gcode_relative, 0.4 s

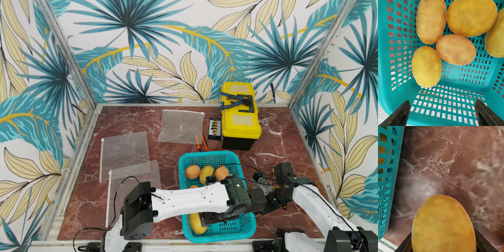R 157 -263 34, 7 27 -96, 42 -88 -22, 63. L 95 -53 134, 13 13 -98, 23 -97 -10, 81. Camera -120 49 895, 63 -2 -78, -2 -100 2

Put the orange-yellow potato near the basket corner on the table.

T1 G91 G1 X0.4 Y0.7 Z0.4 A0.0 B0.1 C-0.2 S80.4
T2 G91 G1 X0.5 Y3.9 Z-14.7 A3.0 B0.5 C0.0 S80.0
